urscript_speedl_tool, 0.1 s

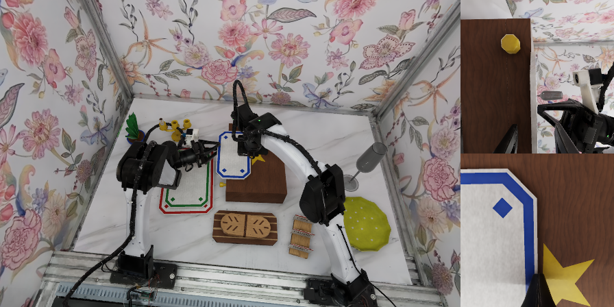R 88 792 523, 1 95 31, 100 0 -3, 0. L -38 806 549, 92 -2 38, -1 -100 -1, 36. Camera 899, 1 84 54, 100 -2 0

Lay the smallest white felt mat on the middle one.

speedl(in_tool([-0.001, 0.004, -0.005, 0.00, 0.00, 0.00]), a=5) # right
rq_move(255) # right
speedl(in_tool([-0.012, -0.001, 0.029, 0.01, 0.05, 0.04]), a=5) # left
rq_move(155) # left
